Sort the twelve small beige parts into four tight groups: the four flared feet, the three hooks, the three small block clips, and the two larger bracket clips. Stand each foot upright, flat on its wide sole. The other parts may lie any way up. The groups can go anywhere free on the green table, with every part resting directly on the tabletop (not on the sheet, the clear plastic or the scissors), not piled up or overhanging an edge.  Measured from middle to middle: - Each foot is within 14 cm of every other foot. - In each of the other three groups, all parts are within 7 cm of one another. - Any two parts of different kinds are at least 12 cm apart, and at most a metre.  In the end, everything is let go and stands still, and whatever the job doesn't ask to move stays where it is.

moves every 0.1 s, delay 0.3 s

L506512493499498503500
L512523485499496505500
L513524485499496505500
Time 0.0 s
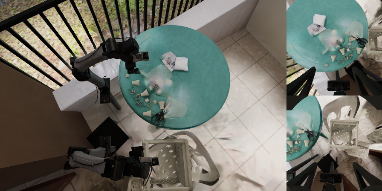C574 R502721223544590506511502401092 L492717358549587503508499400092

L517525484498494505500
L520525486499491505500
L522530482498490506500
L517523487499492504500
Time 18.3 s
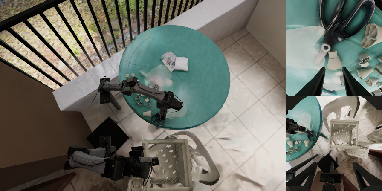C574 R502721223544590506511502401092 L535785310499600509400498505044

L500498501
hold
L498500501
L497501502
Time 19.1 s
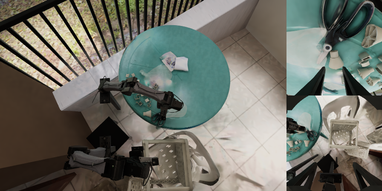C574 R502721223544590506511502401092 L536784310500600509400500506044

hold
hold
L500508500
L500515500
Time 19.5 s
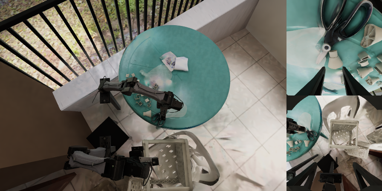C574 R502721223544590506511502401092 L536783310500600509400499506044

L500515500
L502517499
L506516498
L506515498499500497500
L506515498499500497500
L506515498499500497500
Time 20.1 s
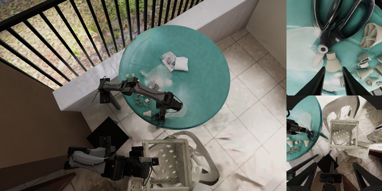C574 R502721223544590506511502401092 L534787310497599510400497506044

L506513498499500497500
L506513498499500497500
L505513498
L505511498
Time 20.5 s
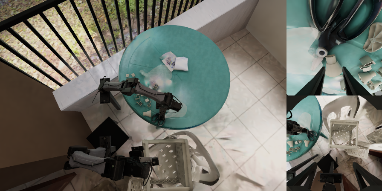C574 R502721223544590506511502401092 L534790310497599510400497506044

L505509498
L505506498
L504506498
L504506499
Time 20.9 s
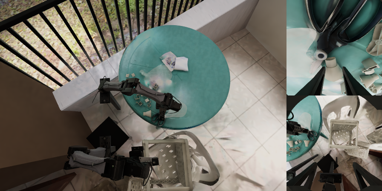C574 R502721223544590506511502401092 L534792310498599510400497506044

L503506499
L503505499
L503503499
L502500499
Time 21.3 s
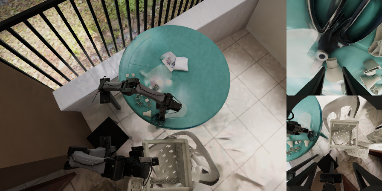C574 R502721223544590506511502401092 L535793310499600510400498506044

hold
hold
hold
hold
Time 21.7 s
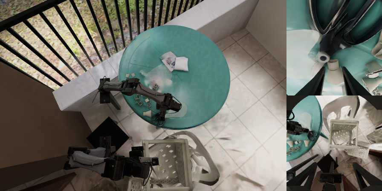C574 R502721223544590506511502401092 L536794310500600509400499506044

L497500499501501501500
L494499499502502500500
L492499498504505500500
L491498497505507500500
L495491494506510497496
L493491494507511497495
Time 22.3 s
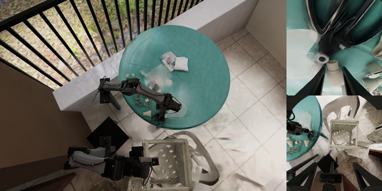C574 R502721223544590506511502401092 L534795310499599511400498507044

L491492493508512497500
L488493494508512498500
L489494495507512499500
L491496497506511499500
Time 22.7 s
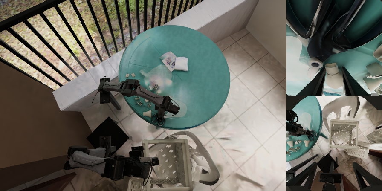C574 R502721223544590506511502401092 L533796310502598519401499514040

L494496498503508500500
L494496499501505500500
L494496499500503501500
L494496499
